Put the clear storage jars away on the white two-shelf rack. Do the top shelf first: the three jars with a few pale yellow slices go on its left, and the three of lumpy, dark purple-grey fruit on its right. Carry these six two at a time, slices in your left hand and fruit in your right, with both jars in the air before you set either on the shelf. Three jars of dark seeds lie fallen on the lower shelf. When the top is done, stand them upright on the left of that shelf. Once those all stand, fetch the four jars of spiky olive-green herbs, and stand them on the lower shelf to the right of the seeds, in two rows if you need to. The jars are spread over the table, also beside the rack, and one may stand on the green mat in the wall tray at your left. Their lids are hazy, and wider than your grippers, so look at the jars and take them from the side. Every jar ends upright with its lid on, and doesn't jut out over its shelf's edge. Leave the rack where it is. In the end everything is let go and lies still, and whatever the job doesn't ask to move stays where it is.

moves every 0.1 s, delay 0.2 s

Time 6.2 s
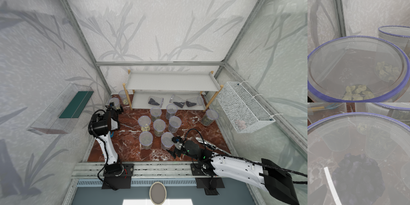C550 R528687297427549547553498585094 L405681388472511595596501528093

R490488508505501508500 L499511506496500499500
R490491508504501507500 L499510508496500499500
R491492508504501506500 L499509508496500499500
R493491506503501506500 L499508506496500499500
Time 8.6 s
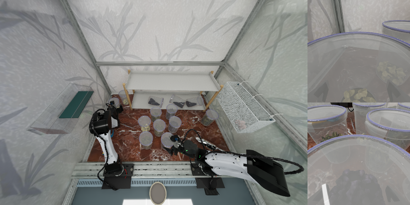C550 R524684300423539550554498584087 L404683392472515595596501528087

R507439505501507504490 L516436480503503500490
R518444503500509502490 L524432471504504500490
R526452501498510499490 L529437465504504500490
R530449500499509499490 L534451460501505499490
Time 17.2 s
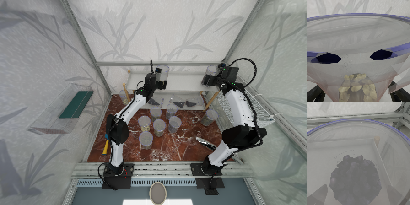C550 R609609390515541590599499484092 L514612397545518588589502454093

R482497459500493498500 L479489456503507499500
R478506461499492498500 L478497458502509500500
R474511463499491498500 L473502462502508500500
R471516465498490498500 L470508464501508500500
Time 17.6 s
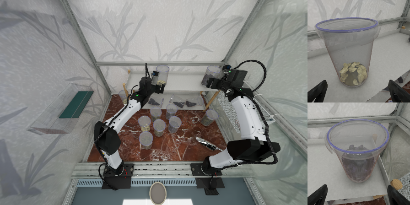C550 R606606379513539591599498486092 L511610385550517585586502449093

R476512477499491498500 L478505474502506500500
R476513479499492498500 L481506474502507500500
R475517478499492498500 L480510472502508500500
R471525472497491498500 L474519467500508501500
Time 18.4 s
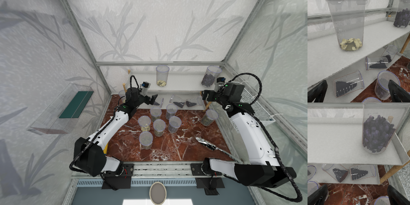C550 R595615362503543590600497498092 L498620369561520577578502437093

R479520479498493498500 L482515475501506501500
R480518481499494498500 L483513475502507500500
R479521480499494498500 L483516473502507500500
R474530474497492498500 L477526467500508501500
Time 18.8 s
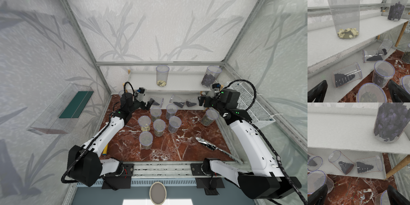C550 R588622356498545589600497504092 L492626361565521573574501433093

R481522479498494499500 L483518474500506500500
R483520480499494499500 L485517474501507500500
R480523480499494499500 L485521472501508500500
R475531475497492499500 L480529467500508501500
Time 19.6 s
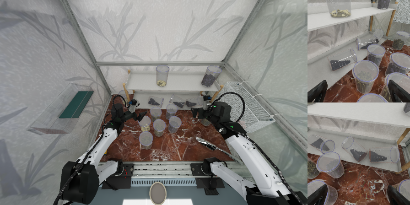C550 R576635343486548587598496518092 L481639347573522565566501425093

R484525480498494499500 L487525473500507500500
R484525481498495500500 L490526473500508500500
R483525481498494500500 L490528473500508499500
R479532476497492500500 L485537469499507499500
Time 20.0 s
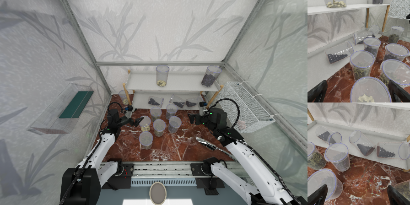C550 R571641337480549585597496525092 L475646340576522561562501422093

R484526481498494500500 L489530474499506499500
R483526481498493500500 L491529474500507499500
R481528480498492500500 L490530474502507499500
R476534476498490500500 L487538471501507499500
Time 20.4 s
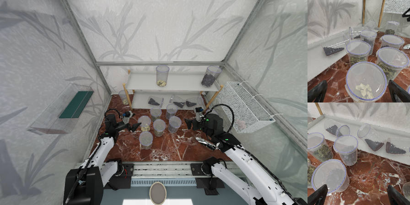C550 R565648331473550582595497532092 L471655334578522558559500419093

R476538476497489500500 L489543473500507498500
R476539479497488499500 L492542475500507498500
R478537481498488499500 L494541476501506497500
R481531485498489499500 L496531479502505498500
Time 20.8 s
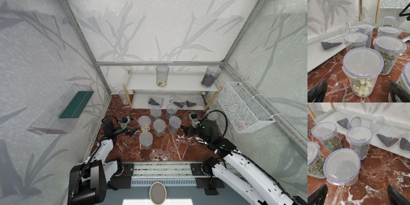C550 R557658323463551578590498544092 L465667328581521555556502417093

R486529489498492499500 L499526487501504498500
R489525493498494499500 L502521495500504499500
R491527494498495498500 L502522498498503499500
R492526494497495498500 L502519497497503498500
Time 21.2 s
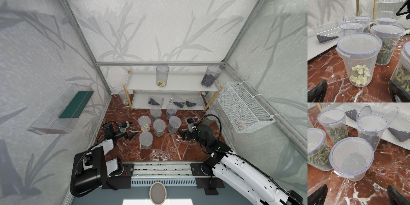C550 R554666320459553574587499549092 L464675326582521554554503416093

R494522494498495498500 L502514497498502499500
R495517495498496498500 L504508498499503499500
R495515496498497498500 L506504500499503499500
R496515496498497498500 L508503501498504499500
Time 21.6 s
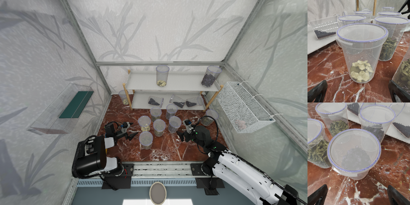C550 R552672320458555572586499551092 L463680328582522552553503415093

R497517496498497498500 L508503501497504499500
R498517496497497497500 L508504501496503499500
R498516496497498497500 L507506500495502499500
R498513496498498498500 L504507498494501499500
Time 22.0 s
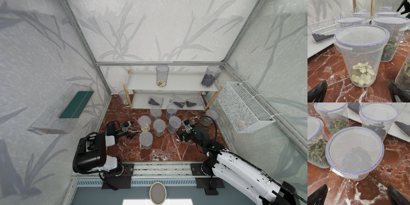C550 R552674321458556571586499551092 L465679330584521549549507413093

R499510495499498498500 L502507497494500499500
R499509494499497498500 L501506496494499498500
R499510494498497498500 L501508494493499498500
R499510493498497498500 L501508494493499498500
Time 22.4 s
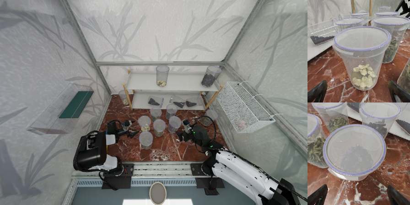C550 R551675321458556571586499551092 L466679331585521549548508413093

R500509494499498498500 L501509493493499498500
R499506496 L501508493493499498500
R499503498 L502508493493500498500
L501506494495500499500
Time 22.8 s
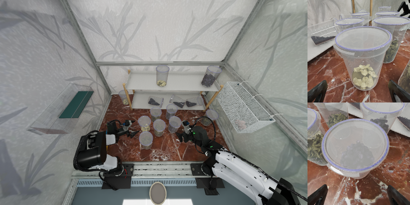C550 R552677320458558570585498552092 L466680331585521549548508413093

L501504496497500499500
L500502498
hold
hold
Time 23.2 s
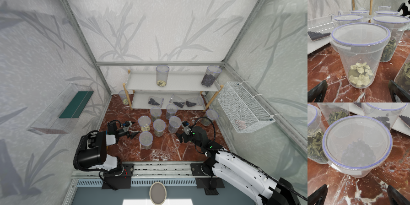C550 R551678320458558569585498553092 L466681329585522548549502413093

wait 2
R493503511504500503500 L511500506501504500500
R486506521509500506500 L523501511501508500500
R482510528512500508500 L530500516502511500500
R482507528513500509500 L527496521504510501500
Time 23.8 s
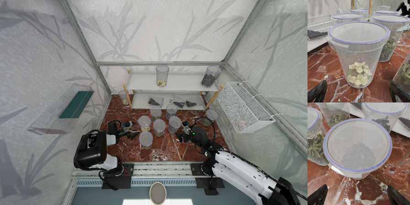C550 R550678321457557571585498553092 L468683329586523545546500411093

R483492528516500511500 L520493521505507501500
R483482527517500512500 L517494517505506501500
R486481524516500511500 L515496512504505501500
R489486519513500509500 L513497510503504500500
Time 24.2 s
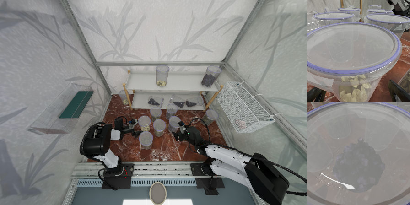C550 R546687327456552573585498553092 L477684333591523534536499407093

R492489515511500507500 L511496509503504500500
R495489511509500506500 L508496508503503500500
R496491510507500505500 L508495508504503500500
R496494509506500504500 L509496507503503500500
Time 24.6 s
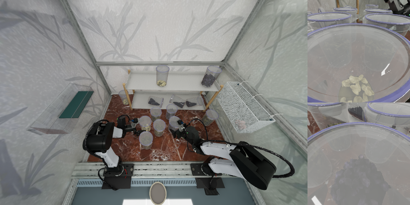C550 R543686332452542577585498553092 L481684334593523530531499405093

R496496509506500504500 L510497506503503500500
R496497509506500504500 L510496507503503500500
R498495507505501504500 L506495507503502500500
R499493504504501503500 L504495506503501500500
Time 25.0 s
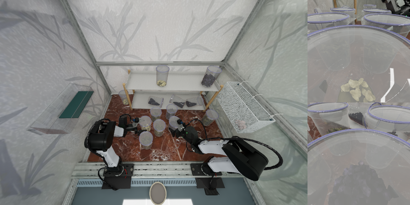C550 R541686334451537579585498553092 L483684335593523527528499404093

R501493503503501502500 L502495505503500500500
R502496502 L502496505
R502497501 L502496505
R502498501 L502496504503500500500
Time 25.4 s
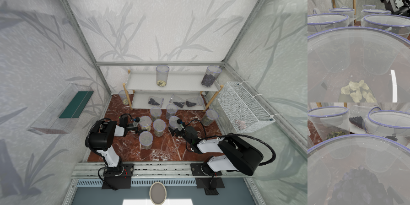C550 R540685335450534580585498553092 L484684335594523526527499404093

R502499501 L501496504503500500500
R502499501 L501497504
L500498503
L500499502
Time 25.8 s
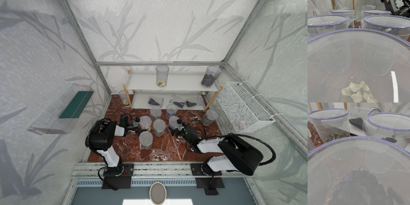C550 R540684336450533580585498553092 L485684336594522527527501404093

hold
hold
hold
R501500500500500500460 L500500500500500500460
R500500500500500500460 L500500500500500500460
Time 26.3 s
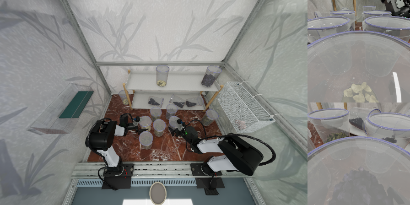C550 R540684336450533580585498553092 L485683336594522527527502404093

R500500499500499500460 L500500499500500500460
R500500500500500500460 L500500499500500500460
R500500500500500500460 L500500499500500500460
R499476505502501502490 L500486496499501499490
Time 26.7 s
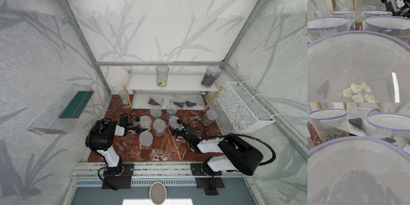C550 R541684336451533580585498553087 L485683337594522527527502404087

R499452510505503504490 L499471493498503498490
R503441509504506504490 L491456499497499498490
R506434510504508504490 L484443506498495499490
R513434508502510503490 L480437511498491499490
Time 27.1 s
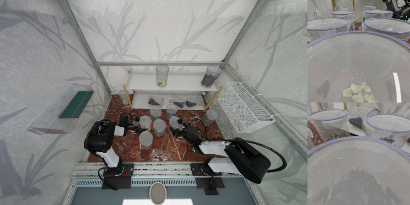C550 R541680335451534580585498553087 L485680336594523527527500404087

R518438506500512501490 L479437513497489499490
R520434507500512501490 L485437513496488499490
R521428509501513502490 L490436514496487500490
R522428513501513502490 L493434514497485500490
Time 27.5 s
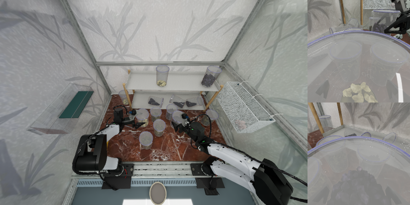C550 R544662336456530585589498546087 L480660341591521535535503406087

R522430516500514502490 L494432514498484500490
R522429519501514502490 L495431514499484499490
R522426519502514502490 L497431514499484499490
R522424521502514502490 L498435517498484499490
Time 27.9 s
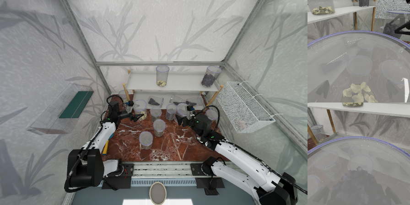C550 R550643339466531589593498537087 L478640346585522547548503412087

R523422521503514503490 L498438520498483499490
R524423523503514503490 L497436520499482499490
R525424523504514503490 L497435522499482499490
R524427524504514503490 L496436526500481499490
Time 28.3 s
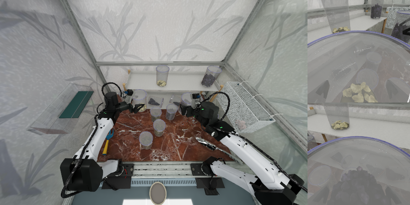C550 R555623346476532592597498526087 L478621353578522559560502420087

R524428525504514503490 L496437530501481499490
R524431528505514503490 L496445537502481499490
R524435531505514503490 L495449544503481499490
R523446533506514503490 L495461546503482498490
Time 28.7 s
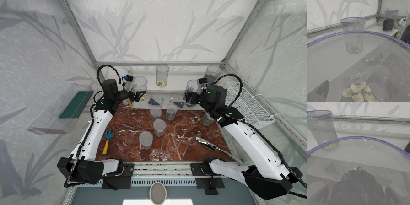C550 R561602357489531594599498512087 L480598363567521571572503431087

R522457534506513503490 L495469545503483498490
R521464532506512503490 L495474540504485498490
R520466534508512504490 L496472538507486498490
R520464535510512504490 L497469537510486497490
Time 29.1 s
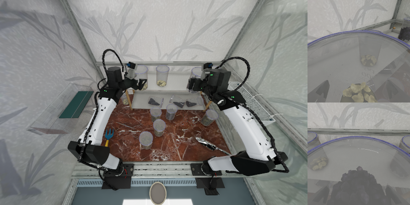C550 R567592369499531595600498501087 L480592379556522580582502442087

R521462536513513505490 L498467537511487496490
R517465524512510505490 L497468526511490497490
R519469523512511505490 L499477524511490497490
R520471525513512505490 L502486524510490497490
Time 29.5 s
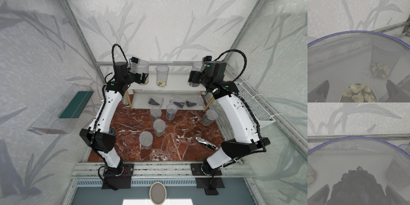C550 R570590380507530595600499493087 L482591391548521585587502450087

R524470532515514505490 L507490530510489496490
R520473524514511504490 L504487524510491496490
R519483520511511504490 L502485516510493497490
R518489516510510503490 L501480507511494497490
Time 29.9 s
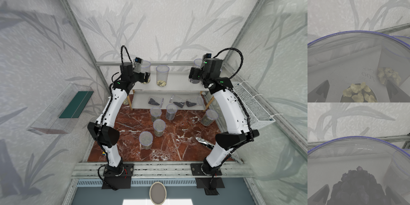C550 R575591390515528595599500484087 L484598399542522588590502456087

R520495519509511504490 L504479504512495497490
R518496519509510503490 L506484503511496497490
R516498515508508503490 L505492504509498498490
R513496510509506503490 L502494506509498498490
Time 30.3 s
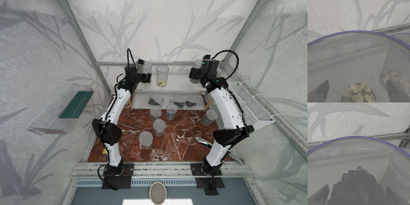C550 R580596396523529593597500476087 L487602403538522590592502460087

R509494509509504502490 L500492507509498498490
R507489508510503502490 L499491507509498498490
R505481506511502502490 L500491506507499498490
R502478505511502502490 L501491504505499498490
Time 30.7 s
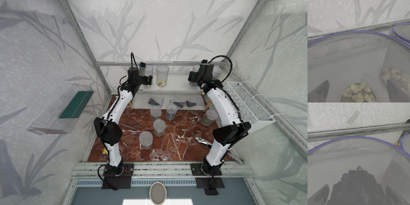C550 R582607399525534590597497474087 L488607404538523590592502461087

R501481505509501502490 L501490503505500498490
R500484505508501502490 L501491502504500498490
R500487506506501502490 L501493503503500499490
R499490506506501501490 L500494503503499499490
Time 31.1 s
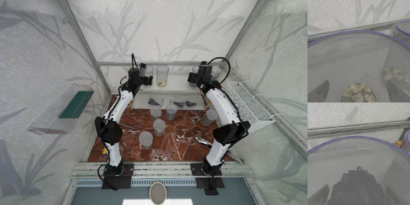C550 R582608400525534590597497474087 L488608405538523590592502461087

R499490506505501501490 L500495503
R499493507504501501490 L500496502
R499496507503500501490 L501497503502499499490
R498498508 L501498503
R498499508 L501498503
R498499507 L501498502
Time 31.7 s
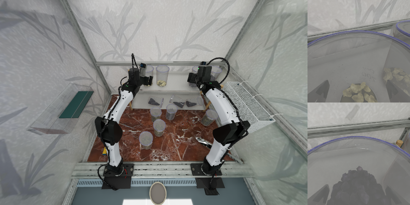C550 R582609400525534590597497474087 L488608405538523590592502461087

R498499507 L501498502
R499499506 L501498502
R499499506 L501498502
R499499506 L500498502
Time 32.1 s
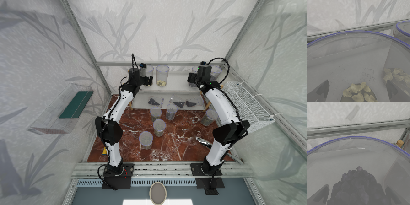C550 R582609401525534591597497474087 L489608405538522590592502461087

R499499505 L499498501
R499499504 L499498500
R500498502 L499498500
L499498500
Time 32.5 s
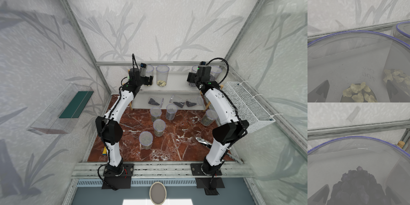C550 R581609402525533591597498474087 L489608405538521590592502461087

hold
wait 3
L499498500
hold
hold
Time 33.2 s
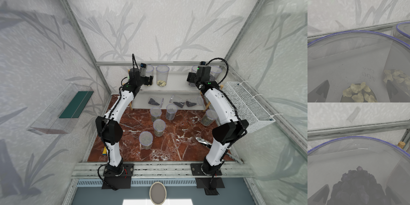C550 R581609402525532591597498474087 L489608406538521590592502461087

hold
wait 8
R500499499499500500514 L500499499500501500514
R500499499499500500507 L500499499500501500507
R500499499500500500507 L500499499500500500507
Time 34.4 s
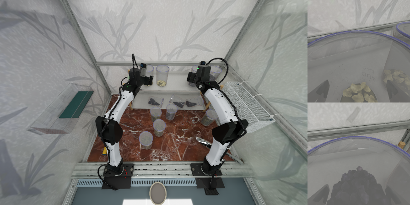C550 R581609402525533591597499474087 L489608406538521590592502461087

R500504499 L501499499
R500507499
R500508499
R498507488497501499500 L495496490500501500500
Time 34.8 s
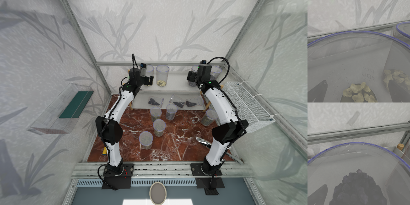C550 R581607402525531592597500474092 L489608406538521590592502461093

R497504476497502499500 L491493480501502500500
R496495462499503500500 L487493466
R492482452503503500500 L482488455
R492477452504502500500 L481481455504501499500
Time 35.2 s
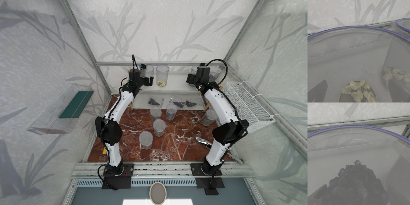C550 R582612400526536590596497473092 L489610403538523589592501460093

R487479459506498501500 L478481457506501499500
R483486466507494501500 L477488460506501500500
R480493472506491501500 L476497463505501501500
R480502476506490501500 L474508469504501501500
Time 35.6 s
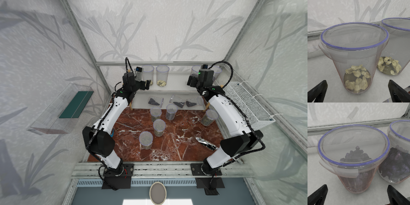C550 R578607386525532591596499474093 L483607390539521590592501460093

R480507479506489500500 L473515474504501501500
R481514479506489500500 L471522477503500502500
R479518481506488500500 L472525481503500502500
R479518482507488500500 L473524483504501502500
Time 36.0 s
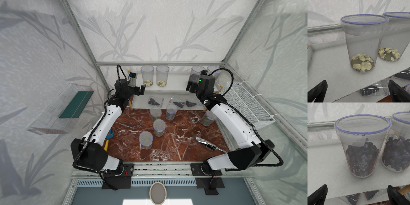C550 R574611377518530594598500481093 L473611381537520590592501462093

R478519482508488500500 L473524484504501502500
R483508488507490500500 L483513488504502502500
R483508489507491501500 L485515492503502502500
R483510488508490501500 L485519495503503502500
